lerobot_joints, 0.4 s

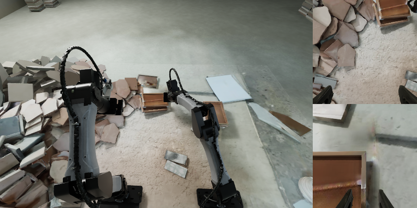R joints 22 144 118 -23 2 15, 596 4 52, 62 21 -75, 16 -98 -14, 38. L joints 12 78 99 -84 7 11, 276 268 318, 46 -3 -89, -1 -100 3, 93. Camera -101 43 824, 64 4 -77, 4 -100 -2
{"right_j1.pos": 22.3, "right_j2.pos": 143.9, "right_j3.pos": 118.3, "right_j4.pos": -23.3, "right_j5.pos": 2.3, "right_j6.pos": 14.8, "right_grip.pos": 41, "left_j1.pos": 12.4, "left_j2.pos": 77.9, "left_j3.pos": 98.7, "left_j4.pos": -84.5, "left_j5.pos": 7.2, "left_j6.pos": 10.5, "left_grip.pos": 100}

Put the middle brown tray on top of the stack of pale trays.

{"right_j1.pos": 22.7, "right_j2.pos": 146.0, "right_j3.pos": 116.9, "right_j4.pos": -18.7, "right_j5.pos": 3.7, "right_j6.pos": 14.2, "right_grip.pos": 42, "left_j1.pos": 12.4, "left_j2.pos": 77.9, "left_j3.pos": 98.7, "left_j4.pos": -84.5, "left_j5.pos": 7.2, "left_j6.pos": 10.5, "left_grip.pos": 100}
